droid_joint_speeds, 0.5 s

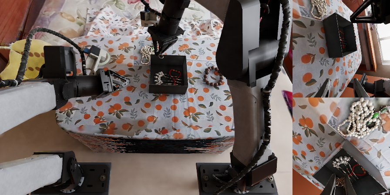R joints 24 130 118 -79 -13 -14, 387 -20 101, -10 20 -97, 60 -77 -22, 15. L joints 0 73 25 -3 54 -22, 259 93 101, 36 -81 -46, -18 -54 82, 39. Camera -34 23 565, 47 0 -88, 0 -100 0

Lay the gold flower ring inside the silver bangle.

[0.18, -0.49, -1.13, 0.91, -0.49, 1.28, 0.89, 0.00, -0.01, 0.00, 0.01, 0.01, 0.00, 0.58]
